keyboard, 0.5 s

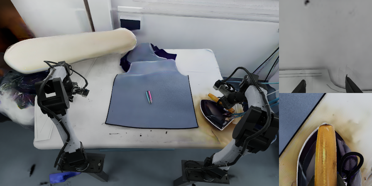R 449 824 462, -25 92 29, 79 2 61, 25. L -403 907 545, -5 100 -6, -13 -6 -99, 51. Camera 934, 1 84 54, 100 -1 0

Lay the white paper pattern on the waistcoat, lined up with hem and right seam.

R> d1 r2 w1 z30 L> f2
